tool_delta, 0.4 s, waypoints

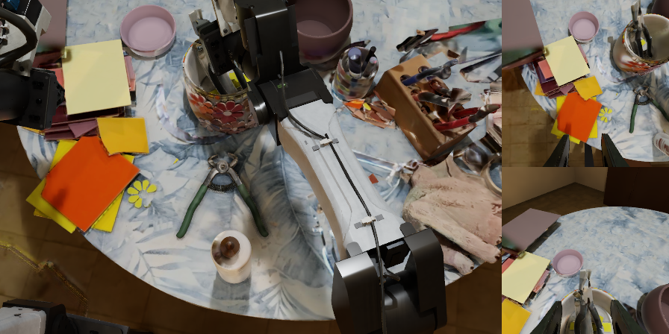R -52 627 454, -46 45 77, 86 0 51, 48. L -265 577 304, 12 87 48, 97 -1 -22, 32. Camera 870, 0 94 33, 100 0 0

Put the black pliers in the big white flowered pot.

R505494422500496500499 L500500500500500500500
